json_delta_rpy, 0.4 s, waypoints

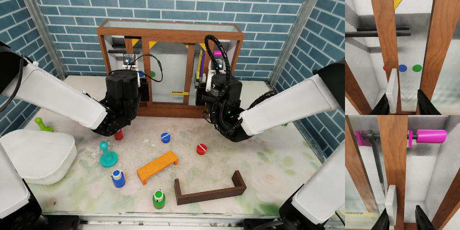R 409 -141 187, 99 2 -12, 3 -100 1, 34. L 413 106 195, 100 2 -9, 2 -100 0, 40. Camera -118 -12 522, 74 -2 -68, 1 -100 3

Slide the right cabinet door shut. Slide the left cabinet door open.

{"right": {"position": {"x": -4.1, "y": -59.1, "z": 11.6}, "rotation": {"roll": 0.7, "pitch": -2.5, "yaw": -1.4}, "grip": 0.31}, "left": {"position": {"x": -4.6, "y": -65.1, "z": -2.1}, "rotation": {"roll": 0.5, "pitch": 0.7, "yaw": -0.5}, "grip": 0.36}}
